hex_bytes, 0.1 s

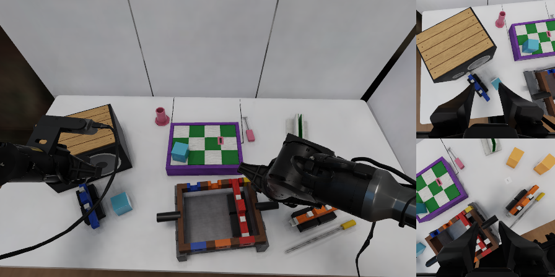R 142 482 228, 12 94 31, 88 4 -47, 43. L -284 454 264, 6 89 45, 99 0 -14, 49. Camera 637, 0 79 61, 100 0 0

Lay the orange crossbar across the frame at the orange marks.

84086083C7987F98C59008008008008008008007F8
